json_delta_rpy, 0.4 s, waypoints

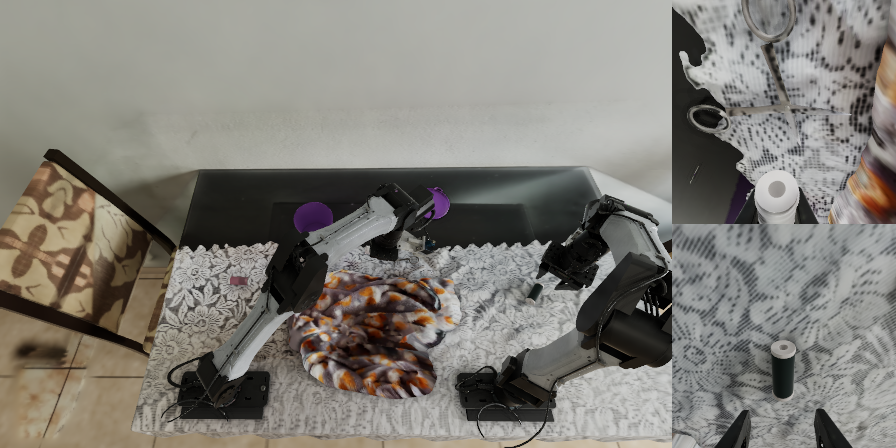R 232 -443 74, -8 7 -99, -63 -77 0, 43. L 324 -51 46, 10 7 -99, -98 17 -9, 20. Camera -81 42 869, 51 2 -86, 1 -100 -2

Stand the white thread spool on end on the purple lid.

{"right": {"position": {"x": 0.1, "y": 0.1, "z": -0.7}, "rotation": {"roll": 0.1, "pitch": 0.0, "yaw": 0.0}, "grip": 0.47}, "left": {"position": {"x": 75.9, "y": -67.5, "z": 59.0}, "rotation": {"roll": -31.6, "pitch": -8.9, "yaw": 20.3}, "grip": 0.00}}
